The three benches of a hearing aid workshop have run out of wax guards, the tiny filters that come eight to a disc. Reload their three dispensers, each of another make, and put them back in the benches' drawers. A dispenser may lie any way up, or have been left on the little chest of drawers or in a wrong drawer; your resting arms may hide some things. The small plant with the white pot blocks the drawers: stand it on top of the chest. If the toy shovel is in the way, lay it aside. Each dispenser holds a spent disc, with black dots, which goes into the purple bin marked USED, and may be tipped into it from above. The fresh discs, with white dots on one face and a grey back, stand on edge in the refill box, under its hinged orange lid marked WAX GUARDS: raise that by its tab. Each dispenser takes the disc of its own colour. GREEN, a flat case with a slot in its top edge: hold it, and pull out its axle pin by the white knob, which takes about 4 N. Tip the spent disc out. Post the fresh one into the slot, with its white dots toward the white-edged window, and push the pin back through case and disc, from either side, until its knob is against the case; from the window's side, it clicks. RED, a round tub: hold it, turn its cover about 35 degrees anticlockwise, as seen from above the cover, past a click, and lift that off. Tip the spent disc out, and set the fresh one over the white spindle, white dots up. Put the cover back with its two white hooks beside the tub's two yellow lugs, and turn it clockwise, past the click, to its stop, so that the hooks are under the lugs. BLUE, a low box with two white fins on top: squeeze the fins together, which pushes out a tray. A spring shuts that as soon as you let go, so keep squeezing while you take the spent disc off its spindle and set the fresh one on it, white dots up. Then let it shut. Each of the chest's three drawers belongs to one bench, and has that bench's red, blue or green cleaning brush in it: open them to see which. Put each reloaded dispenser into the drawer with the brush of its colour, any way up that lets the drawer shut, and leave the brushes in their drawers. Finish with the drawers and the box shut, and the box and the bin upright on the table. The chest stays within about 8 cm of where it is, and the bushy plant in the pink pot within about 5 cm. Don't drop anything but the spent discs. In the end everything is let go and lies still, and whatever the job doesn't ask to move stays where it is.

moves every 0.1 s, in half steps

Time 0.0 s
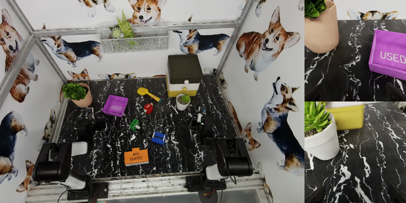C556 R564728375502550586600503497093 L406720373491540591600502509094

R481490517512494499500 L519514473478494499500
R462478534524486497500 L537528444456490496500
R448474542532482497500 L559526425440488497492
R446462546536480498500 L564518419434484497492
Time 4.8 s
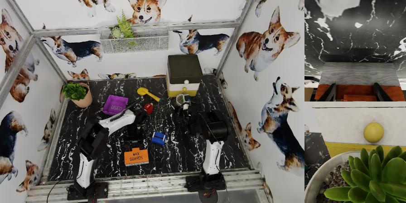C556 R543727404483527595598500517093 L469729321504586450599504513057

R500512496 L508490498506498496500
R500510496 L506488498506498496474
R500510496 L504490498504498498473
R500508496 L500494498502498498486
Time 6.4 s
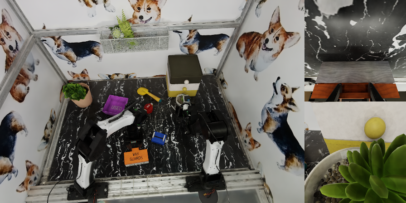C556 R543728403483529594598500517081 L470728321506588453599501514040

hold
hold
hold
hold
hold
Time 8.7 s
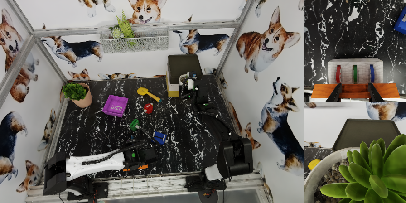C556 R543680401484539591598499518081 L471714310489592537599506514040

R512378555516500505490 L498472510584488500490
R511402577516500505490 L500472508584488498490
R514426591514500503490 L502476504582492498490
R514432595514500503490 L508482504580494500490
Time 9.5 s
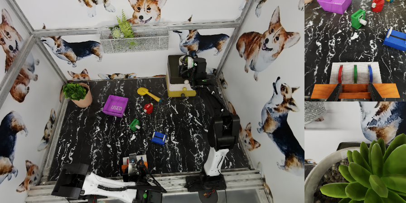C556 R543670431484537591599501517081 L472711300485559579599504516040

R512432589522498501490 L511502521522500497490
R510430585524500501490 L511502521520502499490
R509440570526500501490 L511502521520504499490
R509446558528500501490 L513500521518504501490
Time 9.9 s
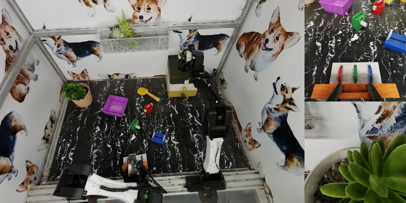C556 R543673445484536592599501517081 L472711301485556581598502517040

R510466535524500501490 L511500519516506501490
R511474525522500499490 L509500514512504501490
R513470515522500499490 L506500510508504498490
R514482509520500499490 L504500506506502498490
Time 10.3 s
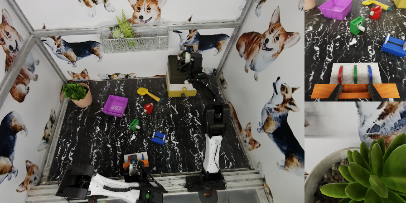C556 R543676448484532593598500517081 L473711303485552584599502516040

R514496505514500501490
R514510501506500500490
R514510497
R514510495
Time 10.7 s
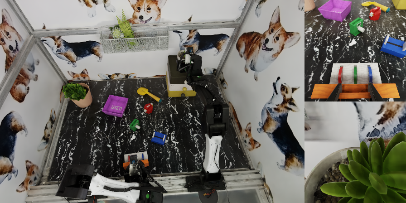C556 R543676449483526595598499518081 L473711303486551585599502516040

R514510493
R516510493494500500490
R516510493494500500490
R514510493494500498490
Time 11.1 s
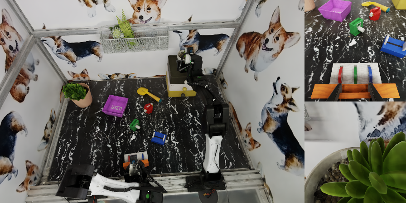C556 R543676449482526595598500519081 L473711303486551585599502515040

R514510495492502498490
R512510495492502498490
R510510494494504498490
R508510496494504498490
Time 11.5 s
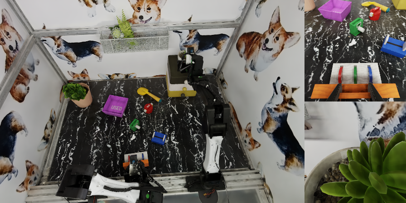C556 R543676448481527594598500519081 L473711303486551585599502515040

R506510498
R506508500
R504508500
R504508500
R504506502
R504504502
R504504502
R504504502
R502504502
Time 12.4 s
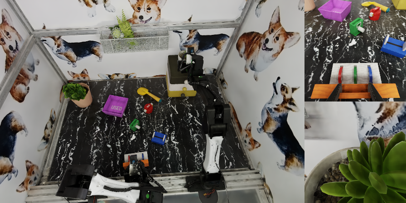C556 R544676448482528594598500519081 L473711303486551585599502515040

R502504502
R502504502
R500504502
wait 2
R500504502
hold
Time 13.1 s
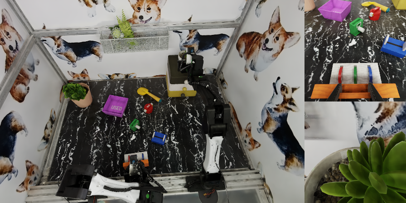C556 R544676448483528595598500518081 L473711303486551585599502515040

R498504502500498500514 L496498500500500504517
R498504500500498500513 L490496500500500508517
R501482478500498500511 L488476501494500506512
R496432458512494503500 L486458499486496501500
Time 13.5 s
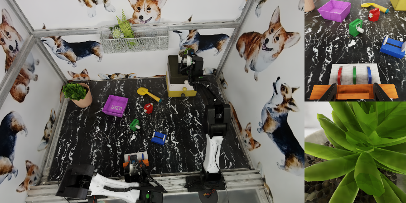C556 R547683446486536592599499515093 L473710304486550585599501515055

R493416442514492503500 L484448509470492497500
R491386430520490505500 L483444513454490494500
R493370424526490505500 L473454525438486493500
R488354417532486505500 L469466527428488493500
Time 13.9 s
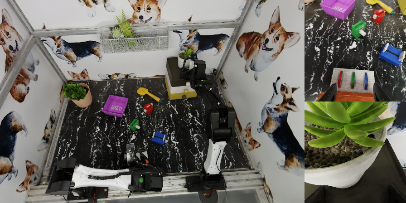C556 R551684436490542590599499512093 L471702310484564575597495525055

R486356407534486506500 L459484518424490491500
R490360405538488506500 L458496504425492487500
R487390423538490506500 L446510488429496485500
R484416447540492506500 L439518479433496483500
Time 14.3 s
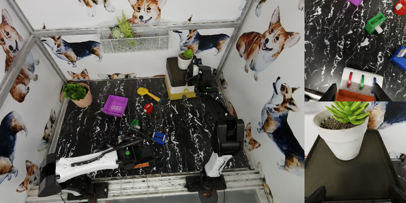C556 R553680421490542590599498511093 L462701317481584550592498539055

R477454475542494506486 L433522473439496481500
R472482489542496508486 L431528469445496484500
R472496497542498508492 L445524472455494484500
R476530497536502506500 L457520476463494484500
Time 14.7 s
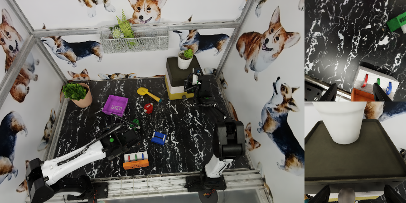C556 R554691416492539592600498509080 L449704317482593531588501548055

R472532501538500506485 L479512475473500487500
R470518509544500508485 L495506474480506489500
R469504515548500510492 L507500474484508489500
R469498517550500512500 L509498476488508491500
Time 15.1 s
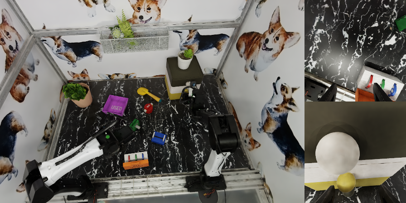C556 R553714412497541591600495505065 L446706317483595525587502550055

R467498519548500512500 L509498476488506491500
R467500519546498512500 L507498478490506492500
R467496521542498512488 L505498480490504494500
R465496520540496512488 L503498484492504496500
